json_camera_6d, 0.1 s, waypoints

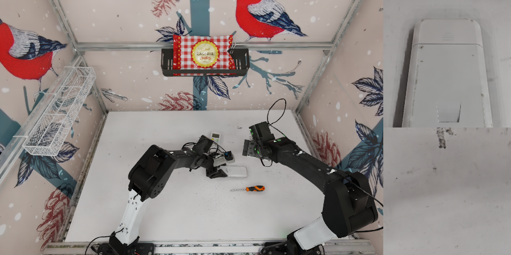R 290 101 906, 13 11 99, 98 16 -15, 85. L 153 199 957, 77 41 48, -1 76 -65, 55. Camera 885, 0 -64 -77
{"right": {"position": [0.290, 0.101, 0.906], "rotation": [0.179, -0.980, 0.090, 0.975, 0.165, -0.146], "gripper": 0.085}, "left": {"position": [0.153, 0.199, 0.957], "rotation": [0.635, -0.495, -0.593, -0.007, 0.764, -0.645], "gripper": 0.055}}

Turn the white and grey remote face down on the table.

{"right": {"position": [0.290, 0.102, 0.908], "rotation": [0.173, -0.982, 0.079, 0.978, 0.161, -0.135], "gripper": 0.086}, "left": {"position": [0.148, 0.220, 0.973], "rotation": [0.649, -0.495, -0.578, -0.014, 0.751, -0.660], "gripper": 0.042}}
